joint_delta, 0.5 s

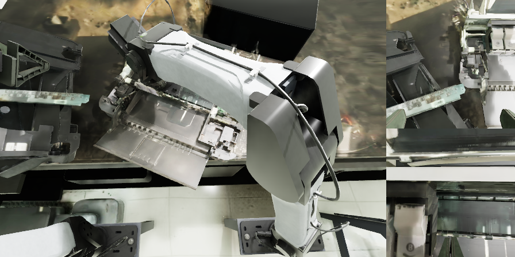R joints 42 122 103 -53 25 62, 404 44 105, 49 -12 -86, -38 -92 -9, 3. L joints 28 87 91 -68 30 45, 343 313 263, 57 -27 -77, -42 -91 1, 92. Camera 59 0 553, 40 -3 -92, -3 -100 2

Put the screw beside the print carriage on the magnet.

R503472485501504501497
